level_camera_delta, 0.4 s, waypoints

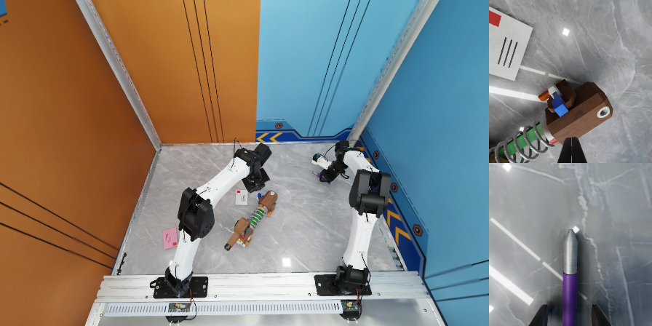R 404 878 601, -18 97 19, 74 1 67, 38. L 54 758 467, 24 97 10, 89 -26 38, 2. Camera 892, -1 78 63, 100 2 0

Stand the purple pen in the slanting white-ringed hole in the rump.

R500501500500501500462 L500500500500500500499
